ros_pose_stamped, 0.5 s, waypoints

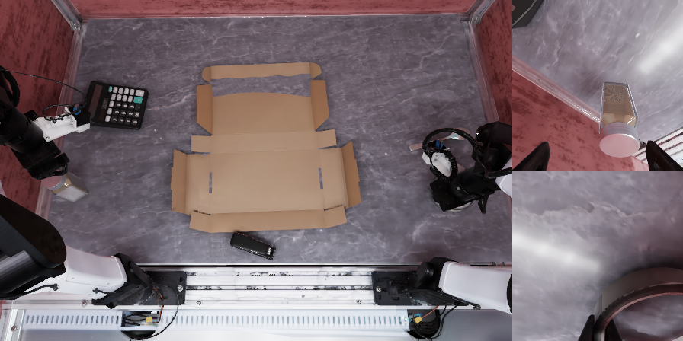R 202 -380 23, 2 1 -100, 34 -94 0, 9. L 264 478 144, 0 12 -99, -78 -62 -8, 81. Camera 19 38 786, 31 1 -95, 0 -100 -2
right_pose: {position: {x: 0.2017, y: -0.3795, z: 0.0230}, orientation: {x: -0.985, y: -0.174, z: -0.012, w: 0.001}}
right_gripper: {position: 0.0088}
left_pose: {position: {x: 0.2645, y: 0.4781, z: 0.1439}, orientation: {x: -0.901, y: 0.430, z: 0.025, w: 0.057}}
left_gripper: {position: 0.0814}

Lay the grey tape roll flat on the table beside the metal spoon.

right_pose: {position: {x: 0.2034, y: -0.3803, z: 0.0197}, orientation: {x: -0.985, y: -0.174, z: -0.016, w: -0.001}}
right_gripper: {position: 0.0000}
left_pose: {position: {x: 0.2485, y: 0.4797, z: 0.1406}, orientation: {x: -0.901, y: 0.428, z: 0.059, w: 0.035}}
left_gripper: {position: 0.0801}
